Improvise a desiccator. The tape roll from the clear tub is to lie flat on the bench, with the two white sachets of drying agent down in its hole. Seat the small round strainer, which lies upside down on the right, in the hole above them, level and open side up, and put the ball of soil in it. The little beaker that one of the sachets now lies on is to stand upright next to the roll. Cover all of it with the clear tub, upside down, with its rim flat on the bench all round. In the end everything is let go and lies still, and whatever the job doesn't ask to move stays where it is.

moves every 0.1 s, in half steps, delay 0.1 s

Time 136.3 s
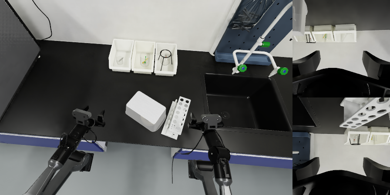C561 R571679330497538592400500496085 L435689339525532591404500527085

hold
hold
hold
hold
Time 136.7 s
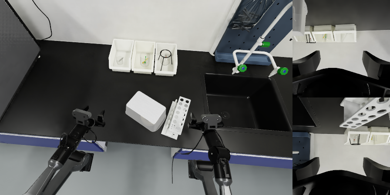C561 R571679330497538592400500496085 L435689339525532591404500527085

done
